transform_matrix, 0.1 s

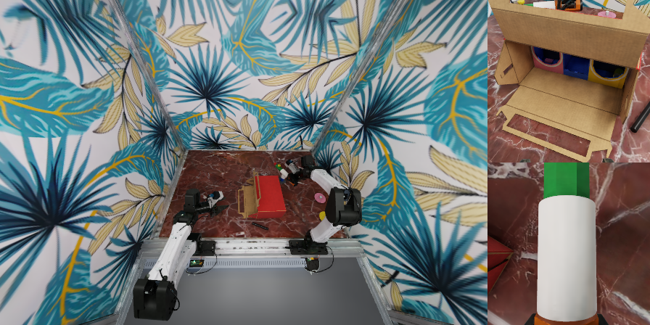R 396 -267 102, 40 27 -88, 53 -85 -2, 33. L 191 149 174, 37 -86 -35, -92 -39 0, 44. Camera -105 62 890, 63 -2 -78, -1 -100 2
right matrix: 0.752 0.526 0.398 0.396 0.452 -0.850 0.270 -0.267 0.480 -0.023 -0.877 0.102; gripper: 0.033
left matrix: 0.140 -0.920 0.367 0.191 -0.320 -0.393 -0.862 0.149 0.937 0.003 -0.349 0.174; gripper: 0.044

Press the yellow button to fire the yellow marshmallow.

right matrix: 0.750 0.505 0.428 0.398 0.436 -0.863 0.254 -0.272 0.497 -0.003 -0.868 0.105; gripper: 0.000
left matrix: 0.134 -0.918 0.374 0.193 -0.318 -0.397 -0.861 0.149 0.939 -0.003 -0.345 0.174
